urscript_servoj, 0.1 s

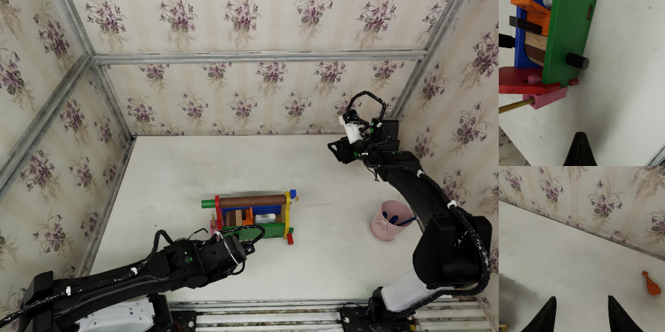R joints -1 92 75 -18 -21 -14, 467 -242 244, 78 36 -52, 43 -90 2, 50. L joints -66 58 42 -54 -28 12, 156 146 122, 55 -7 -83, -80 -31 -51, 0. Camera -149 59 875, 64 -2 -77, -2 -100 0
servoj([-0.0114, 1.6016, 1.3044, -0.3080, -0.3632, -0.2522]) # right
rq_move(121) # right
servoj([-1.1511, 1.0112, 0.7354, -0.9424, -0.4941, 0.2119]) # left
rq_move(255) # left

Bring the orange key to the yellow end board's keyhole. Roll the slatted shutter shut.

servoj([-0.0841, 1.6962, 1.3303, -0.2638, -0.5003, -0.3362]) # right
servoj([-1.1365, 1.0466, 0.6919, -0.7536, -0.6217, 0.2273]) # left
